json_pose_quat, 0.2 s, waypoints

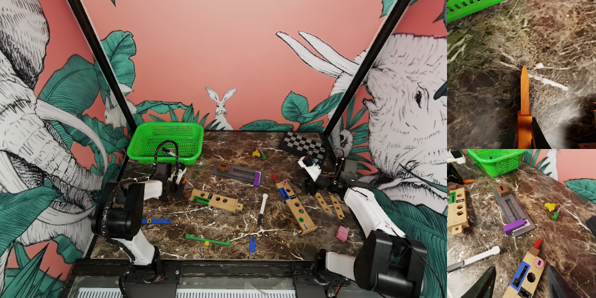R 316 -249 182, 55 65 -53, 77 -64 1, 55. L 352 262 16, 47 -19 -86, -39 -92 0, 13. Camera -122 54 879, 64 0 -77, 1 -100 1
{"right": {"position": [0.316, -0.249, 0.182], "rotation": [0.201, -0.792, -0.371, -0.441], "gripper": 0.055}, "left": {"position": [0.352, 0.262, 0.016], "rotation": [0.050, 0.946, -0.192, 0.256], "gripper": 0.013}}

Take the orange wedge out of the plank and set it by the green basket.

{"right": {"position": [0.317, -0.249, 0.180], "rotation": [0.202, -0.793, -0.370, -0.440], "gripper": 0.056}, "left": {"position": [0.351, 0.262, 0.016], "rotation": [0.049, 0.947, -0.193, 0.253], "gripper": 0.000}}
